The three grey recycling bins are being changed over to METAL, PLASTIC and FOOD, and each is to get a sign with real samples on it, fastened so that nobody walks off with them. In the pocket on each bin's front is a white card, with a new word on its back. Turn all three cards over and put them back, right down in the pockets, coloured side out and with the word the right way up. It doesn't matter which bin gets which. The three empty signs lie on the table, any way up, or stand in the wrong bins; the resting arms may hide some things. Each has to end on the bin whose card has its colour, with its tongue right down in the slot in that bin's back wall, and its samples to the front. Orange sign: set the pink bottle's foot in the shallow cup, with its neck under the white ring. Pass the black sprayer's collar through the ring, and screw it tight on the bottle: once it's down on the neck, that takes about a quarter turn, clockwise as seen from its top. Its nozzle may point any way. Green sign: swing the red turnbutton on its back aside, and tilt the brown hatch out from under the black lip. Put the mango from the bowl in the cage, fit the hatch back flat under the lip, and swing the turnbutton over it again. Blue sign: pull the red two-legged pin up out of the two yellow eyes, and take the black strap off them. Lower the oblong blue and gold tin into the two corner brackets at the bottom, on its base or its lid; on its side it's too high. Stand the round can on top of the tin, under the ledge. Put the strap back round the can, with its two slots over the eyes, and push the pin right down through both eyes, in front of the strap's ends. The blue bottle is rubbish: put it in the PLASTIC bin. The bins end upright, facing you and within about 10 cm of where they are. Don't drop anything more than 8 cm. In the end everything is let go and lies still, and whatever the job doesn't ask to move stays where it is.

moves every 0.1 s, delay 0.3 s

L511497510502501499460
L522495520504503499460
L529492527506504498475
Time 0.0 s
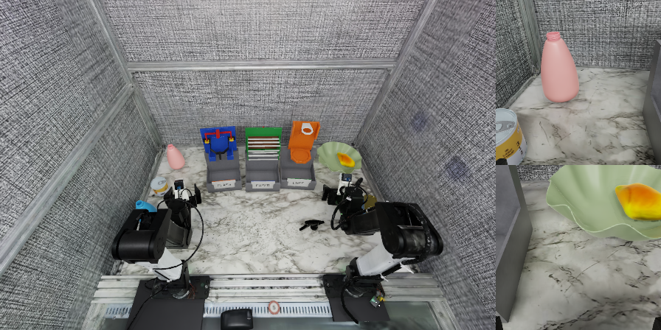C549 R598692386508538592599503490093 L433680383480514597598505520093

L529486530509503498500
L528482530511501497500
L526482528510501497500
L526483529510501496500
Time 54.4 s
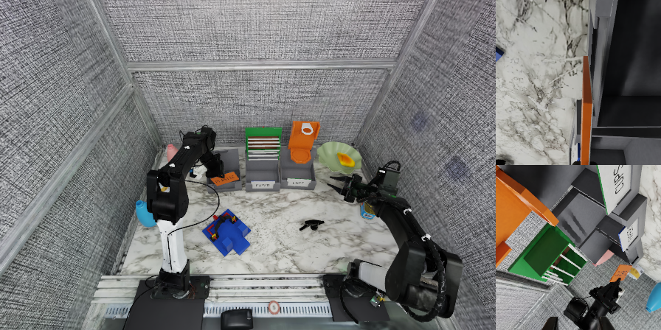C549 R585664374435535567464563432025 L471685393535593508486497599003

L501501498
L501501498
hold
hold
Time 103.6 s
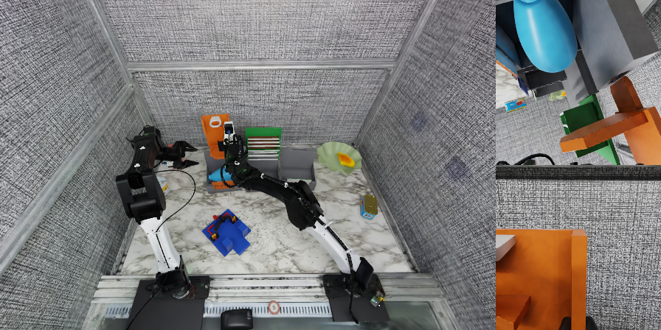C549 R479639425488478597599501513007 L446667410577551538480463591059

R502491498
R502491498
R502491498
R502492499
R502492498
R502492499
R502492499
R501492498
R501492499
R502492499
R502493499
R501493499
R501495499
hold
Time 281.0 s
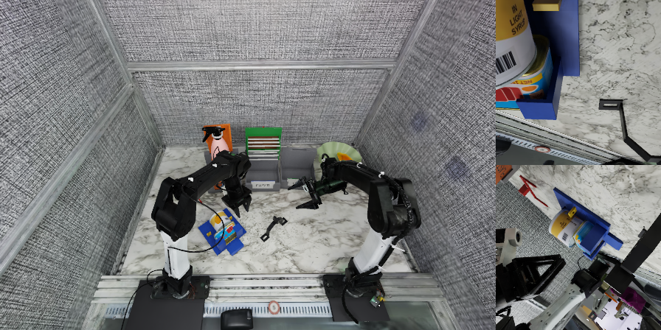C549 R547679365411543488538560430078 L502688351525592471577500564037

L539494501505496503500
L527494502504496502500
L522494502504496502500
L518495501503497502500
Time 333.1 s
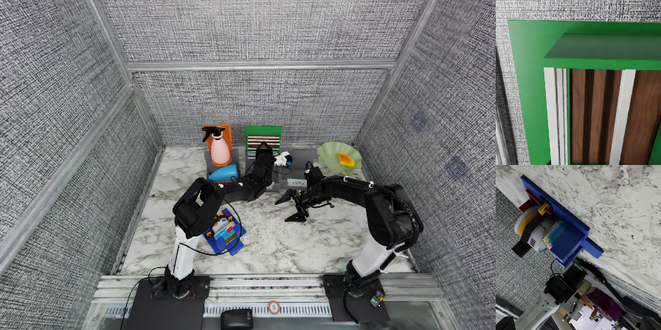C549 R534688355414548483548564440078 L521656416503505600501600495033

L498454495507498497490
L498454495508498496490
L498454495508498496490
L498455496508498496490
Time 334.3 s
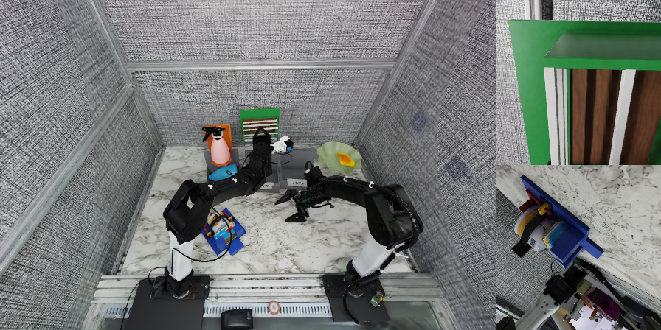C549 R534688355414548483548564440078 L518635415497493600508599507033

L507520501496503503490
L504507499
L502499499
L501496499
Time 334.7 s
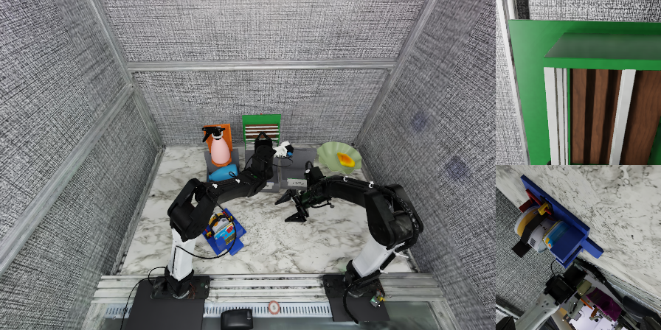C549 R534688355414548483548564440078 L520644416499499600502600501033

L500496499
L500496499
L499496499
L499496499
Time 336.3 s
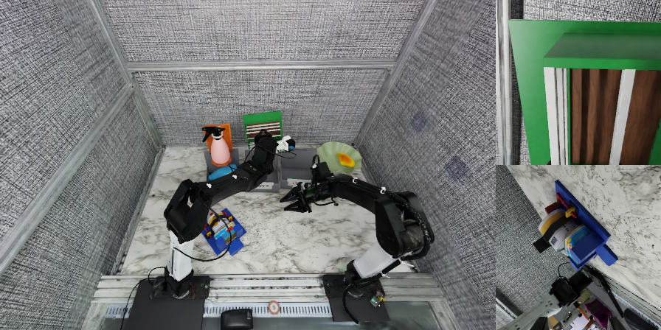C549 R537677360411545496542579455037 L520632416503508600524597491033

R504465517527500512500 L480485486484506480490
R500464518528499513500 L480484481485507480490
R492464518527498515500 L478484475486509479490
R487462519526498516500 L478481470488510478490
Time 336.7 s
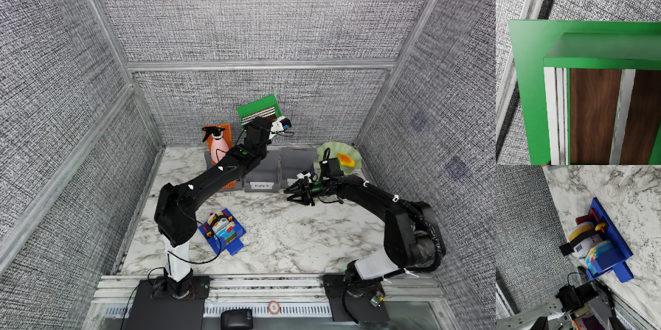C549 R539668365408538508534590474037 L516622414509518598545587480033

R484459514526497517500 L477485465489513478490
R483455510527496518500 L477494461489514480490
R483454502526494518500 L480503459489516481490
R485454497526494518500 L483506459489517481490
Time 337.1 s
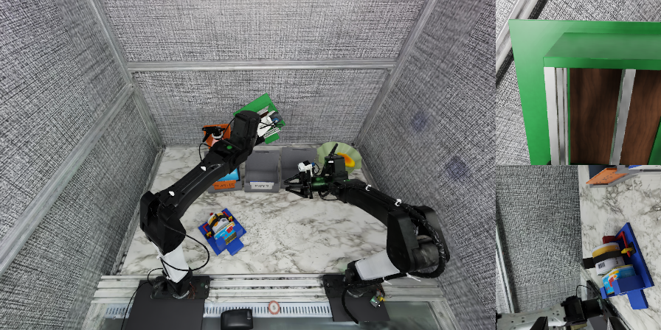C549 R537659370404523516523597496037 L510616406523526594559573465033

R491466496519495513500 L485505459489518481490
R496477496513497509500 L485502458490518480490
R499487496508498505500 L486499457491519480490
R500496497504498503500 L487499456491519480490
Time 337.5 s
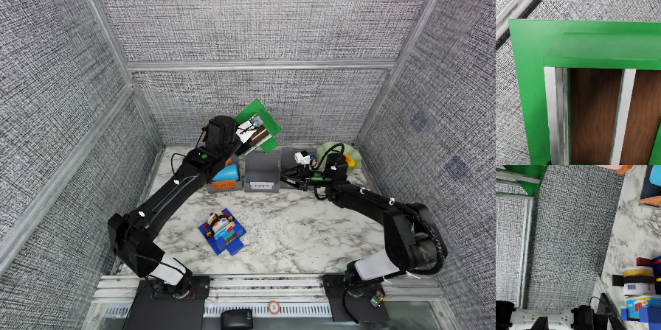C549 R533648371401505514507598518037 L502617393541530586565556449033

R500501497 L491501459492520480490
R500504498 L494505461493521480490
R500503499 L501513467496522481490
L506517472499522481490
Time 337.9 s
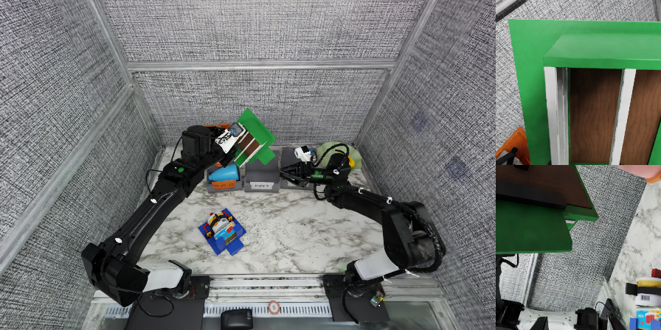C549 R532644370401500513503597525037 L494618378561527575566536434033

L514522478503523481490
L518523483506523481490
L514508489508517486490
L515504493511515487490
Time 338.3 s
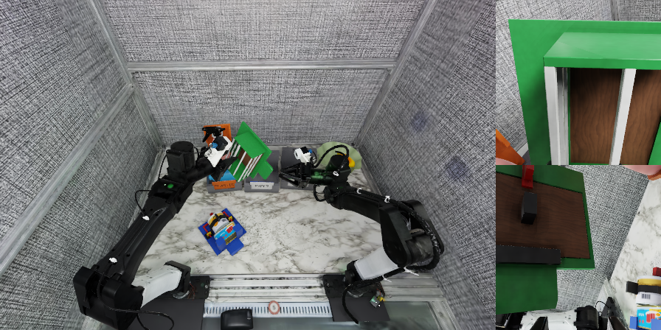C549 R532644370401499512502597525037 L495629370577519561558520421033

L515504498513513487490
L515515499512513488490
L510513500508509492490
L509504499509508492490
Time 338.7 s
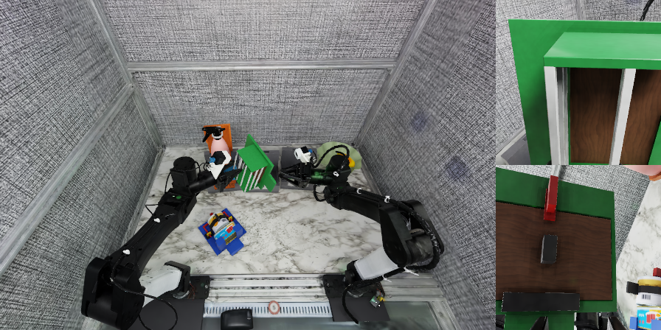C549 R532644370401499512502597525037 L499636367587505550548518414033

L507497498510507492490
L507503499509506493490
L506510500505505495490
L506508500504504496490
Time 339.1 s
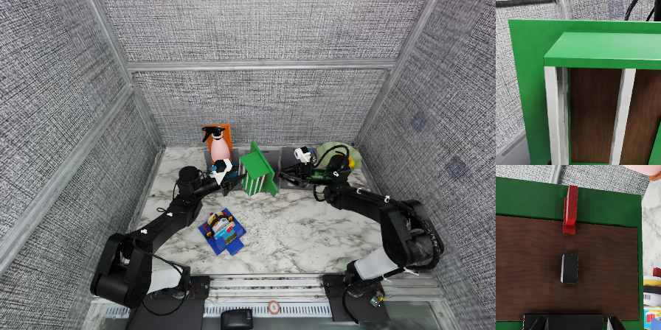C549 R532644370401499512502597525037 L501640367590497543543520412033

L505505500504504496490
L504506500503503497490
L504509500502503497490
L504511501501502497490
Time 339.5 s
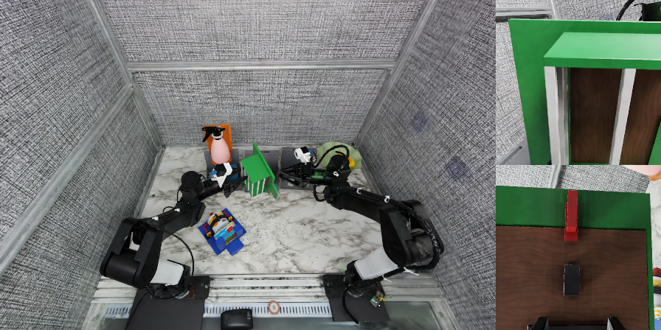C549 R532645370401499512502597525037 L503643366592490538539522411033

L503510502
L502507502
L500504502
L500505503
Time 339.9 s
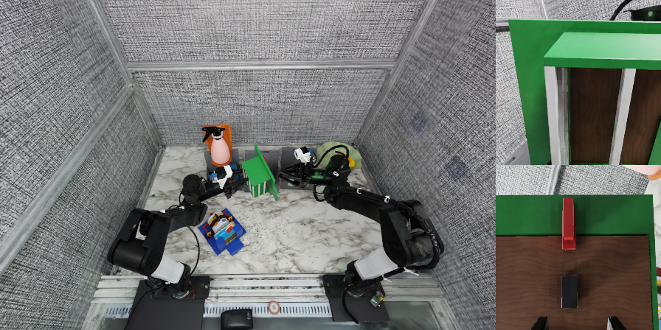C549 R532645370401499512502597525037 L504645366593487535537523410033

L500507504
L500508504497500501490
L500509504496500501490
L500507504497499501490
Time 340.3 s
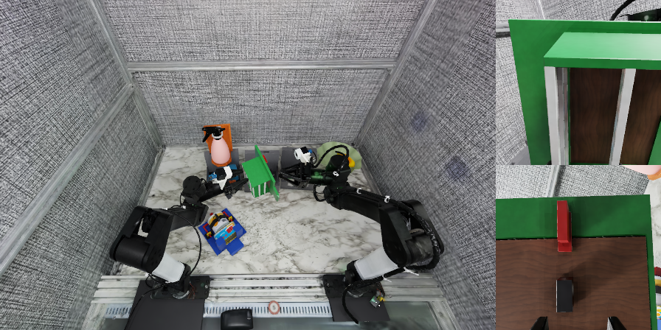C549 R532645370401499512502597525037 L504644365593485534537525410033

L500504503
L499502502
L499502502
L499501502
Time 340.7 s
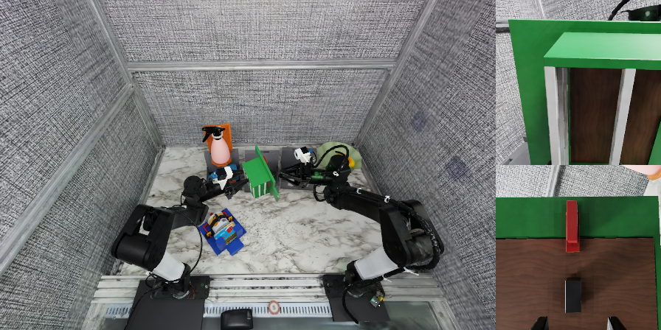C549 R532645370401499512502597525037 L504645366593486534536523410033

hold
hold
hold
hold
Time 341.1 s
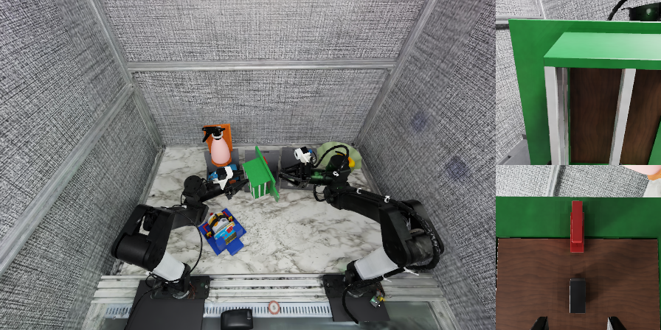C549 R532645370401499512502597525037 L504646366593488534536522409033

hold
hold
hold
hold
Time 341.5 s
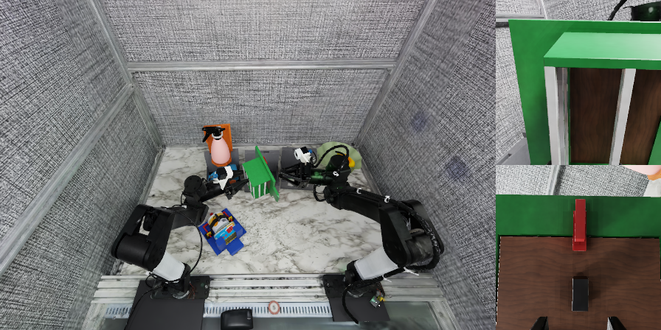C549 R532645370401499512502597525037 L504646367593488535537521410033

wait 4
R492500501
R486500502
R481500503
R486497505
R489493507
R490490508502503501500
R489490508502502501500
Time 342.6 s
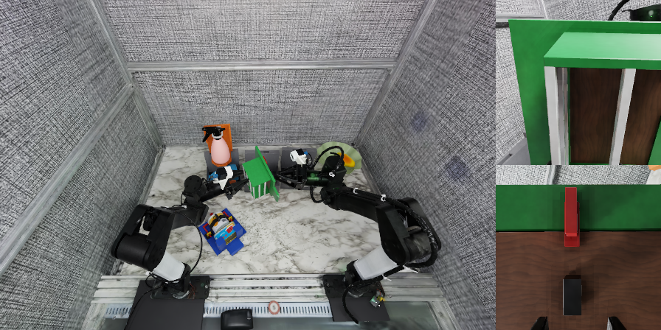C549 R528647369400501509503597523037 L504646367593488535537522410033

R488491508
R489492508502502500500
R489492507502502500500
R491491507502502501500
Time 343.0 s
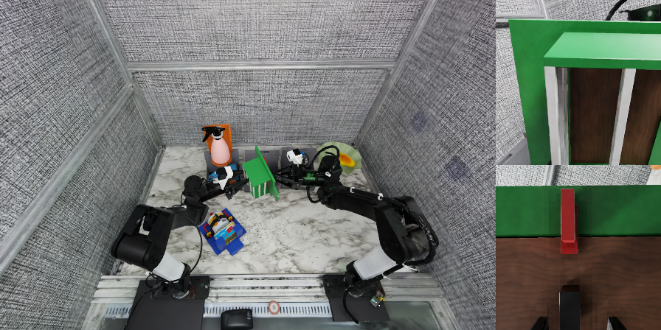C549 R525647370400501510503597523037 L504646367593487535537522410033

R494492507502502501500
R496492506502502501500
R497491505503502501500
R497490505503502501500
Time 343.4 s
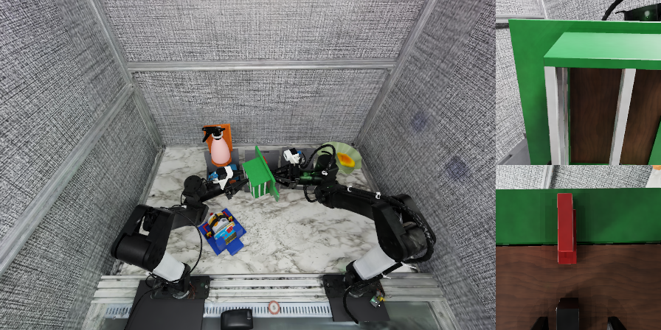C549 R523647370400501510503597522037 L504646366593487535537522410033

R498490505503502501500
R498492504
R499495502
R500498500
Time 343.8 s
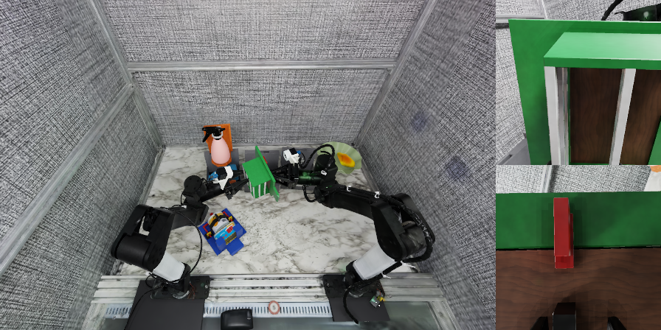C549 R522646371401501511503597524037 L504646366593487535537522410033

hold
R500499500500500500463
R500498500500500500463
R500499499500500500485
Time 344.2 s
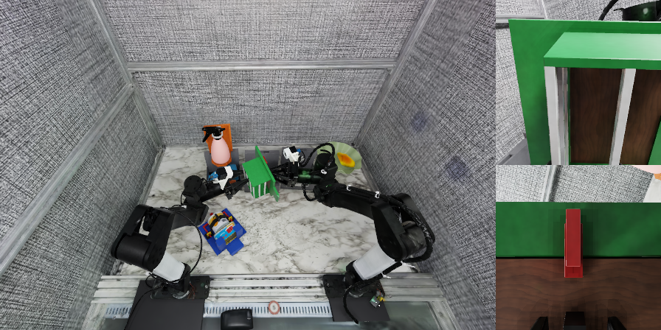C549 R522646372401500512503597524026 L504646366593487535537522410033

R501500499500500500489
R501500499500500500489
R501500499500500500489
hold
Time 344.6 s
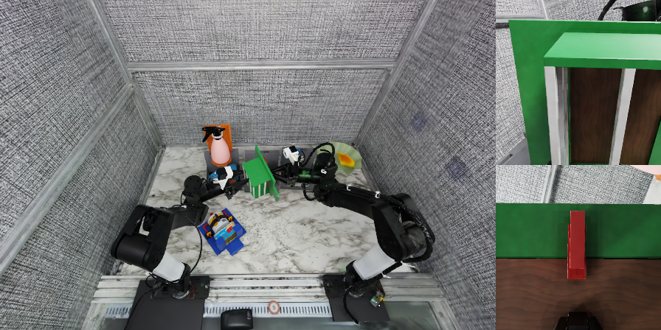C549 R522645372401500512503597525012 L504646367593488535537522410033

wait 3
L500500500500501500518
L500500500500501500518
L501500499500501500516
L501505500497501501500
R500497499 L501509501495501501500
R500496499 L501510501495501501500
R500496500 L492511498495501502500
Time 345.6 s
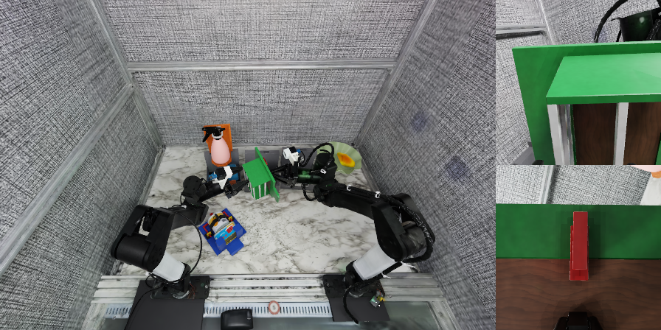C549 R522646372401501512504597523012 L504644366593485534537526411049

R500496500 L482513495496500502500
R500496500 L474513491496500501500
R500497500 L471513487497500501500
R500497500 L482508488
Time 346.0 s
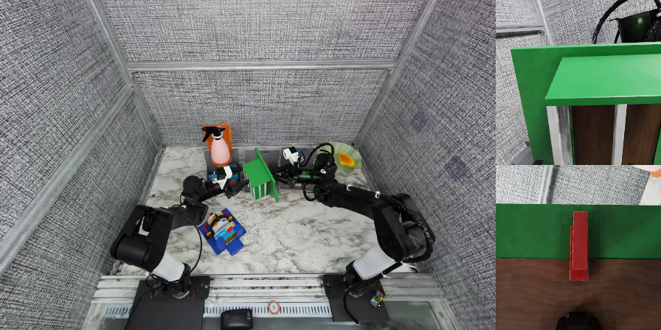C549 R522646372401501512504597523012 L501645366593486535537524410049

R500498499 L491504491
R505506498500503493490 L498503493
R510514495501505485490 L499504496
R514521493500508478490 L498505497
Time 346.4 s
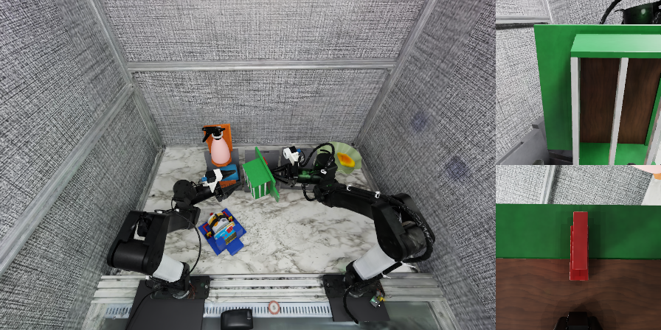C549 R522645371401501512503597525012 L496646364593487535537523410049

R515527494500509475490 L498505497
R515533496498510472490 L498504498
R516536496498510471490 L498502499
R518537493497510470490
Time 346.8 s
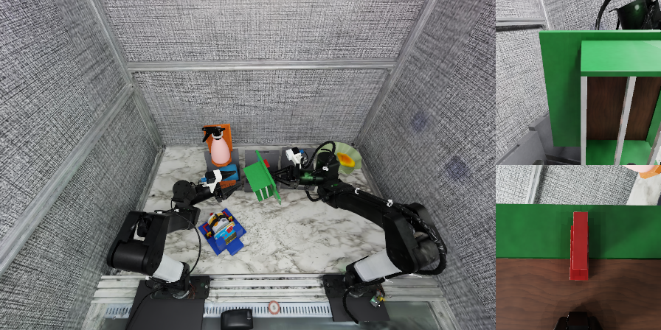C549 R525648369403516519521594528012 L495647363593487534536522410049

R518534490498509471490
R518530490499509471490
R519528490499509471490
R520526491500510472490
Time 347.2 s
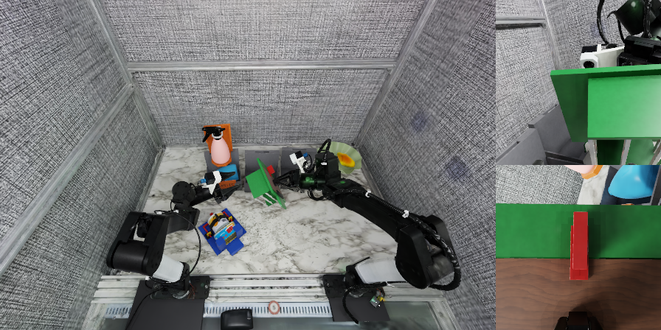C549 R530657367414542529549584524012 L495647363593487534537522410049

R521525492500510472490
R522524492500510472490
R522523493500510472490
R523522493501511472490
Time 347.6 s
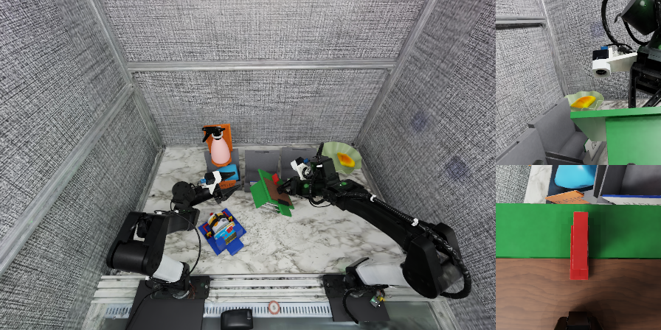C549 R533665364431562537571568519012 L495647363593487534536522410049

R523520493501511472490
R524519494502512472490
R526519494501512472490
R526518495501513473490
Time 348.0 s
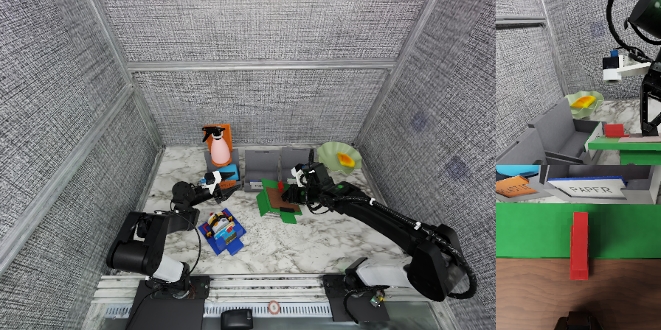C549 R537672361450576541586549514012 L495647363593487534536522410049

R526519496500513474490
R523519497500512476490
R522517497500511478490
R520514497500510481490
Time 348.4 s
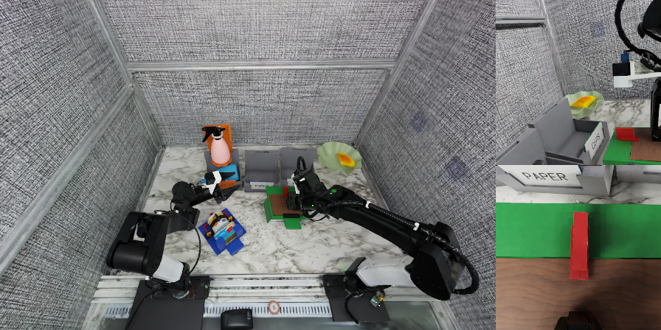C549 R541678358472584547596526509012 L495647363593487534537522410049

R519513498500510483490
R516515499500508487490
R513516499499507490490
R511517498499505492490
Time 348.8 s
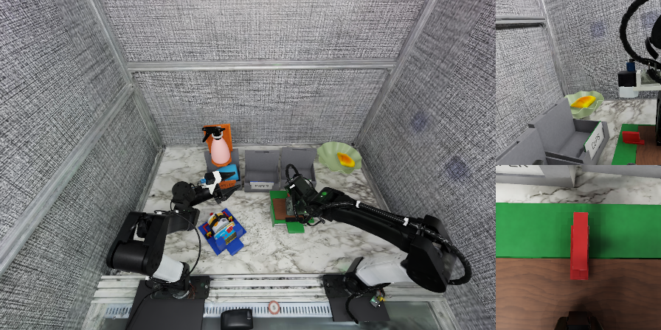C549 R544683357489586549599511503012 L495647363593487534537522410049

R510518498498504493490
R510519497498503494490
R509518498498503494490
R508517498498503494490
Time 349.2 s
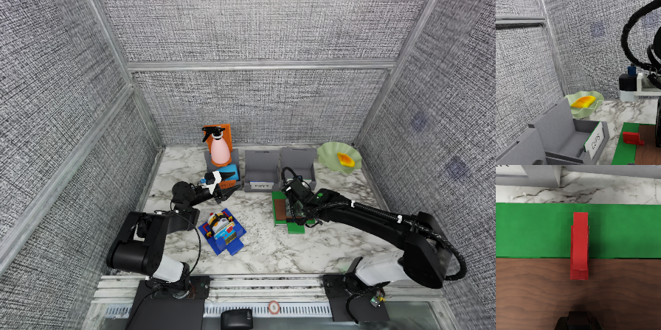C549 R545686357494586550600507500012 L495647363593487534537522410049

R508517498498503494490
R508514498498503495490
R509512497498503495490
R509510498498503495490
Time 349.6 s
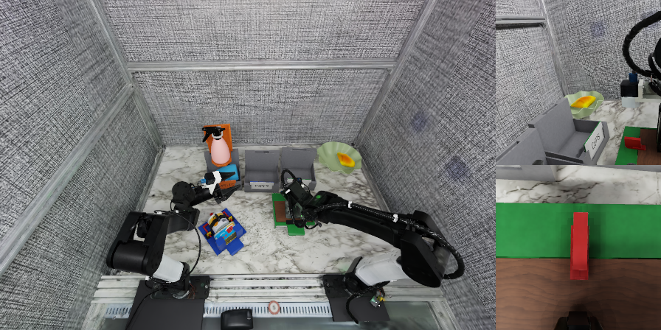C549 R545688358494586550600506500012 L495647363593487534537522410049

R509509497498503494490
R509510497498503494490
R509510497498503494490
R509509496498502495490
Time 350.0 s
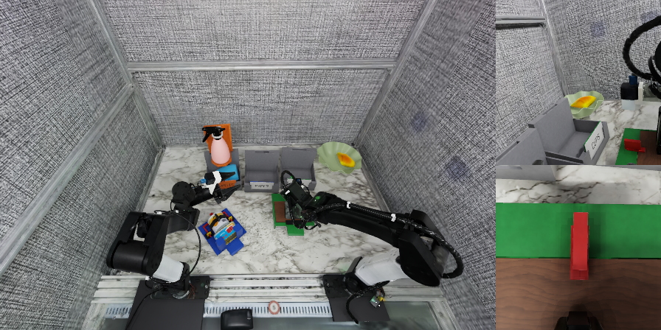C549 R545689358494586550600507500012 L495647363593487534537522410049

R507506496498502496490
R505503496498501497490
R503503497
R502502498
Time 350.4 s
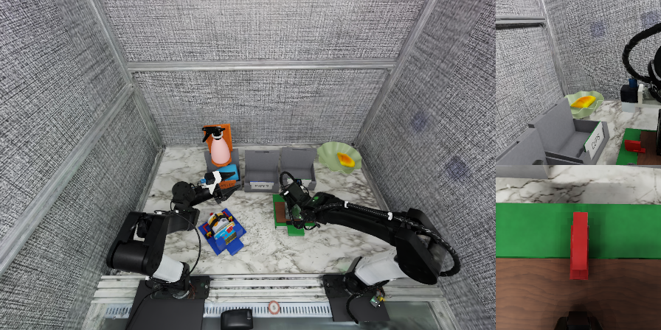C549 R546690358498587550600504498012 L495647363593487534537522410049

hold
hold
hold
hold
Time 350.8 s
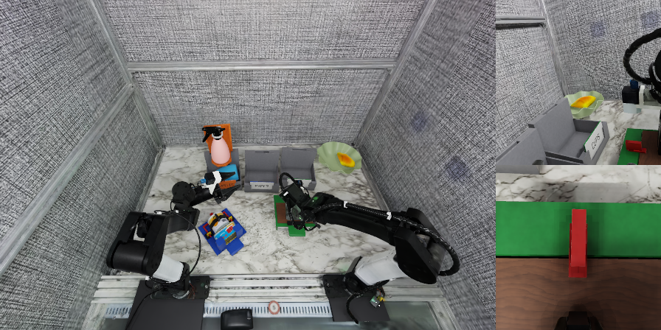C549 R547691357500587549600502497012 L495647363593487534537522410049

R499499500500499500525
R499499500500499500525
R499499500500499500520
hold
hold
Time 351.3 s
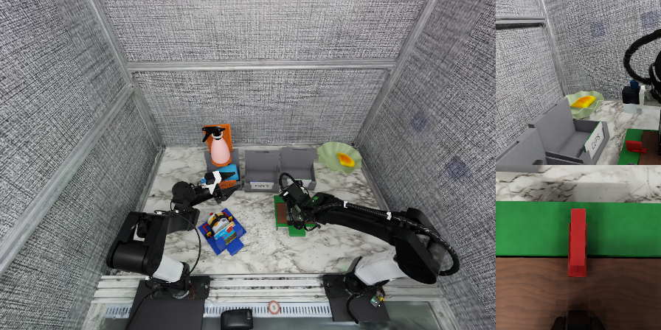C549 R547691357500587549600502497035 L495647363593487534537522410049

hold
R499489494
R500478488500500500500
R500470485
R502465484
R500476495500496499490
